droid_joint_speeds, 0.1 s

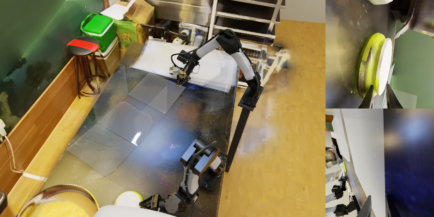R joints 3 131 83 -25 -53 20, 446 -151 20, 14 81 -57, -9 -57 -82, 20. L joints 78 115 27 57 52 -65, 205 630 37, 88 36 -32, 29 13 95, 16. Camera -124 1014 1245, 34 -57 -75, -86 -51 0

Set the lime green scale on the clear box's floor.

[0.00, 0.00, 0.00, 0.00, 0.00, 0.00, 0.78, 0.01, 0.00, 0.00, -0.01, 0.00, 0.01, 0.81]
